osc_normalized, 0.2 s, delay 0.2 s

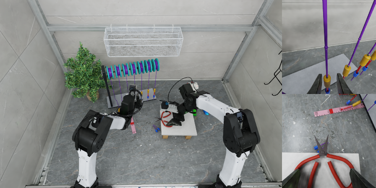R 357 -85 103, 1 62 -78, 100 -1 0, 84. L 505 96 132, 94 -23 -24, -23 -97 1, 28. Camera -120 71 895, 64 -1 -77, -1 -100 0

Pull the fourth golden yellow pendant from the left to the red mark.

[0.000, 0.000, 0.000, 0.000, 0.000, 0.000, -0.78, 0.000, -0.003, -0.001, 0.000, 0.000, 0.000, 0.39]
